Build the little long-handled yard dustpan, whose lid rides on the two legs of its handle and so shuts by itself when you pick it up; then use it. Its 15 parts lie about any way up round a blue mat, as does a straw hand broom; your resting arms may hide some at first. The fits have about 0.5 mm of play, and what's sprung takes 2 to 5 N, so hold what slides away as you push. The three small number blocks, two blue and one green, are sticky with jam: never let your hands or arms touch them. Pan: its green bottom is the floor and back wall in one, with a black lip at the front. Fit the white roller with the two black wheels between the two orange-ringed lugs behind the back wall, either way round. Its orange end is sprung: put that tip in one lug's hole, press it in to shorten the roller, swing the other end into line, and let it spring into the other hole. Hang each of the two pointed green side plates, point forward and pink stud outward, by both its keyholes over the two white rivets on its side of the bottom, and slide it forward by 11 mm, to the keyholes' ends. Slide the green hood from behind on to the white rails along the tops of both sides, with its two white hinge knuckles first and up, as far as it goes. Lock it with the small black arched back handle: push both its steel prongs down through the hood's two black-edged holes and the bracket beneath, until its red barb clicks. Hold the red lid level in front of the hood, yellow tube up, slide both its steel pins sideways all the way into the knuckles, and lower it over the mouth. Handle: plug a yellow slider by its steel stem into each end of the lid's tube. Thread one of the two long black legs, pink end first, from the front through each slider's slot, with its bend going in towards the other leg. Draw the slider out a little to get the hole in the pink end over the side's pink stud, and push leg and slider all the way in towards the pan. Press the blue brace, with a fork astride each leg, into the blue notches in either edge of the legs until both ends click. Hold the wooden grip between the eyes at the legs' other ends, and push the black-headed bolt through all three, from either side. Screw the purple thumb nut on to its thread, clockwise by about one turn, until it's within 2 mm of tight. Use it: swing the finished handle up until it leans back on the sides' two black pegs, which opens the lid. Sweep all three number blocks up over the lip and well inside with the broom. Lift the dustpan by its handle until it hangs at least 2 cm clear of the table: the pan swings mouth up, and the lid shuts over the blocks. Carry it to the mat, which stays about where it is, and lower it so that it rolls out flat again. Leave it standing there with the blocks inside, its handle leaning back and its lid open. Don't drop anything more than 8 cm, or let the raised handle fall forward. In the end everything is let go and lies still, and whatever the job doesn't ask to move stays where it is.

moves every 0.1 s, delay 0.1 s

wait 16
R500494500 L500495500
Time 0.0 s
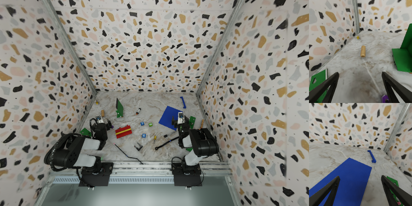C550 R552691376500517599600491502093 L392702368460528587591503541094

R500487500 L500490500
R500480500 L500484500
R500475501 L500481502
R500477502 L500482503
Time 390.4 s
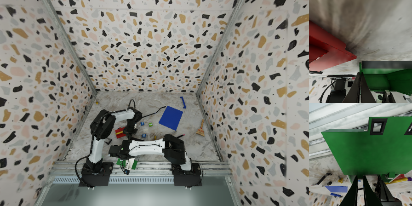C550 R479703302508597524404501528012 L453718328490589455598500479004

R502502503
R501502501
R501501501
R501502501
R501502501
R501501501
R501501501
R501502501
R501502501
R501502501
R501502501
R502501506
R503501511
R504501516
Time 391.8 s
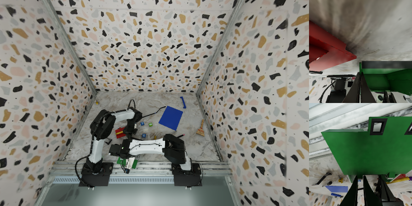C550 R479703303508597524404501529012 L453718328490589455598500479004

R505501518
R504501517
R504501516
R503500515
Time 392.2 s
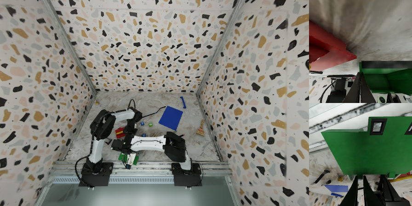C550 R481703308509597524405501531012 L453718329490589456598501478004

R503500516501499501490
R503500516
R503500515
R503500514
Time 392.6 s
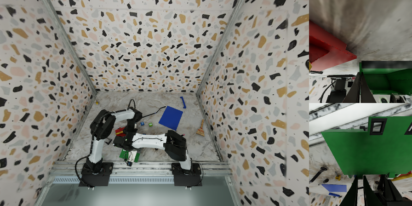C550 R482703312508597524404501528012 L453718329490589456598501478004

R503500515
R503500515
R503500516502503501490
R504500517502503500490 L500500498
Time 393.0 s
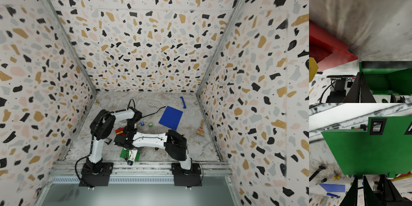C550 R482703313507597523403501526012 L453718329490589456598500479004

R504500518502503500490 L500500497
R505499519503503500490 L500500497
R504500518503504500490 L499500496
R504500517503504500490 L499500496
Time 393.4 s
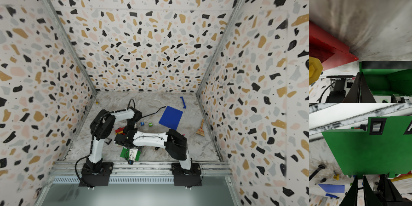C550 R482703314507597522403501525012 L454718330491590457598501480004

R504500517503504500490 L499500495
R504500516504504500490 L499500495
R504500516504504500490 L499500495
R504500516504505500490 L499500495
R504500516504504500490 L499500495
R504500516504504500490 L499500495
R504500516504504500490 L499500495
R504500516504504500490 L499500496
R504500516504504500490 L499500496
R504500516504504500490 L499500496
R504500516504504500490 L499500496
R504499512503504499490 L499500496
R503498508503504499490 L499500496
R503498506503504498490 L499500496
R503499506503504499490 L499500496
R504499506503504499490 L499500496
R503500506503504499490 L499500496
R502501507503504499490 L499500496
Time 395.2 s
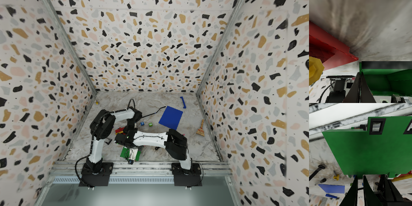C550 R482703314507597522403501525012 L454718330491590457598501480004

R501501507503503499490 L499500496
R500500507503503499490 L499500496
R501499507503503499490 L499500497
R501498507503503499490 L499500497
R502499507503503499490 L499500497
R502500507503503499490 L499500497
R502500507503503499490 L498500497
R502499507503502499490 L498500497
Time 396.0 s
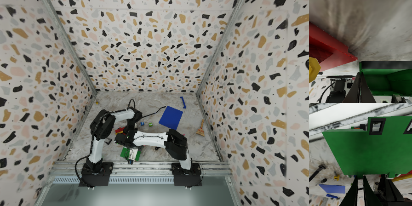C550 R483703314507597521404501527012 L454718330491590457598500479004

R502500507503502499490 L498500497
R502500507503502499490 L498500498
R502499507503502499490 L498500498
R502500507503502499490 L498500498
R502499507503502499490 L499500498
R501499506503502499490 L499500498
R502500506503502499490 L498500498
R501500506503502499490 L498500498
R501499506503502499490 L498500498
R501499506503502499490 L498500498
R501500506503502499490 L498500498
R502500508503502499490 L498500498
R502499510503502499490 L499500498
R503499512502502499490 L499500498
R503499513502502499490 L499500498
R503500515502502499490 L499500498
R504499517502502499490 L499500498
R504499518 L498500498
R504499520503502499490 L499500498
R504499520503502499490 L499500498
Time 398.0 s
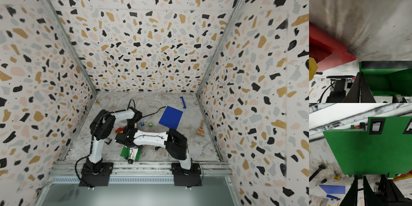C550 R483703315507598520404501527012 L454718329491590457598500479004

R504499520504502499490 L499500498
R504499520504502499490 L499500498
R504499520505502499490 L499500498
R504499520505502499490 L499500498
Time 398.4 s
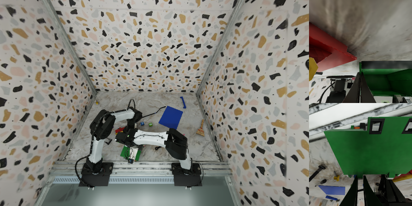C550 R483703315507598519404501527012 L454718329491590457598500479004

R504499520505502499490 L499500498
R504499520505502499490 L499500498
R504500520505502499490 L499500498
R504499520505502499490 L498500498
R504499519505502499490 L499500498
R504499519505502499490 L499500498
R504499520506503499490 L499500498
R504500520506503499490 L498500498
R504499515505503499490 L498500498
R504499511505503498490 L498500498
R503499507504503498490 L499500498
R502499504504503499490 L499500498
R501499500504503499490 L499500498
R501499496503503498490 L498500498
R503499501503502499490 L498500498
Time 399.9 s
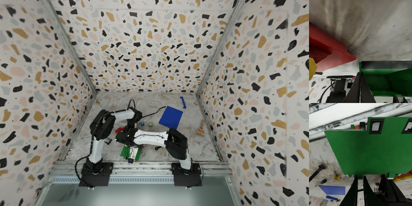C550 R483703315507598519404501528012 L454718329490590457598500478004

R504498504 L498500500
R504498506 L498500501
R504499505 L498500501
R504501505 L498500501
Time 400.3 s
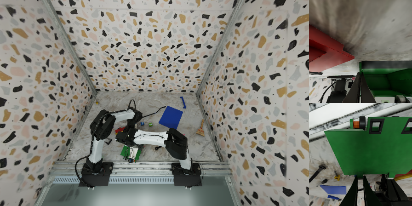C550 R483703316507598520404501529012 L454718329490589456597500477004

R502501503 L498500501
R500501502 L498500501
R500499501
R500498502
R501498501
R503498501
R502498501
R501499501
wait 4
R501499503
R501499504
R501499506
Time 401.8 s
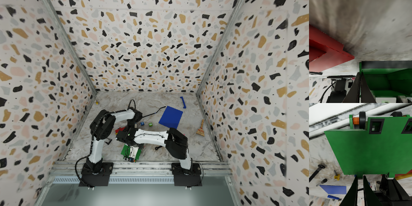C550 R483703317507598520404501529012 L454718329490589456597500477004

R501499508
R501499509500499499490
R501500510
R501500509
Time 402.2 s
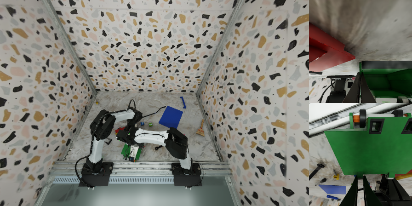C550 R484703318507598520404501528012 L454718329490589456598500479004

R500499508
R500499508
R500499507
R500499507
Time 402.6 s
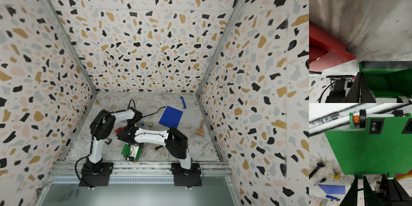C550 R484703318507598519404501527012 L454718329490589456598500479004

R500499507
R500499507
R500499507
R500499507
R500500506
R500500505
R501500505
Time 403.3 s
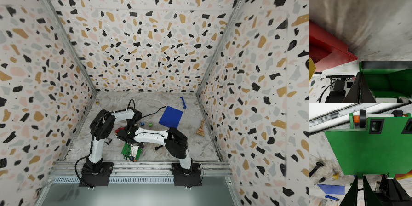C550 R483703318507598519404502527012 L454718329491589456598500480004

R501500505
R501500505
R501500505
R501500505
R501500505
R501500505
R501500505
R501500505
R501500502501501500490
R500500500500500500490
R501500500500500500519
R501500500500500500519
R500500500500500500516
R496498490498498502500 L502501504502498499497
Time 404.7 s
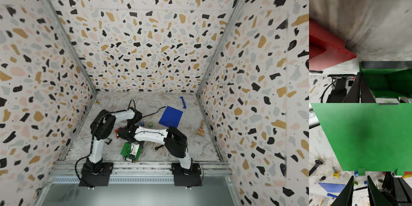C550 R485704322510597521405503530030 L453718327488588454597501477004

R493498484497497502500 L503501507503496498497
R493497483496497503500 L503501507503496498497
R493498483496497503500 L503501507503496498497
R492497482496497503500 L503501507503497498497
